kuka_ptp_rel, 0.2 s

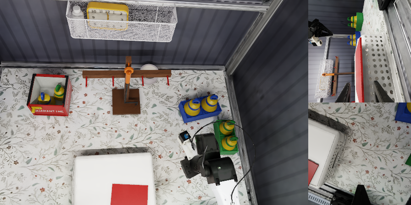R joints 7 65 71 -77 -5 -15, 222 -255 219, 30 15 -94, 41 -91 -1, 0. L joints -119 106 16 72 -72 71, 7 -10 91, 70 -71 -11, -12 4 -99, 37. Camera 2 -2 1205, 42 -13 -90, -6 -99 12

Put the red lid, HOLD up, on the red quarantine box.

L: PTP_REL {A1 1.07, A2 1.05, A3 0.10, A4 2.27, A5 1.10, A6 1.30}
L: GRIP(37.7)
